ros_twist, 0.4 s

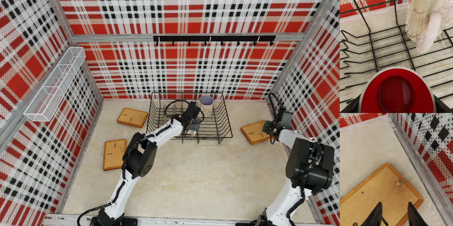R 489 -476 81, 65 -29 -70, -40 -91 0, 36. L 510 -24 91, 64 -15 -75, -27 -96 -4, 82. Camera -91 42 887, 64 4 -77, 4 -100 -2

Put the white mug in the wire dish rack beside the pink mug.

right_twist: {linear: {x: 0.000, y: 0.000, z: 0.000}, angular: {x: 0.00, y: 0.00, z: 0.00}}
right_gripper: {position: 0.036}
left_twist: {linear: {x: 0.001, y: 0.001, z: -0.027}, angular: {x: 0.00, y: -0.01, z: 0.00}}
left_gripper: {position: 0.042}
